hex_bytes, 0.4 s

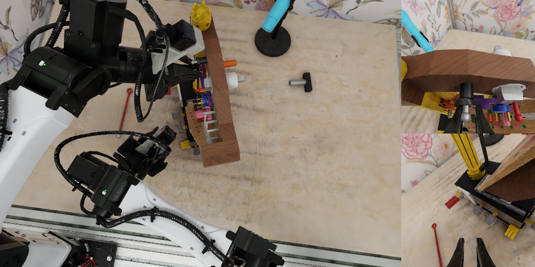R -106 640 167, 32 51 80, 74 40 -55, 15. L -15 459 239, 84 50 18, 19 4 -98, 14. Camera 764, -1 97 25, 100 1 0

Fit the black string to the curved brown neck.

800800800800800800D748078056B58017F77FCD9E
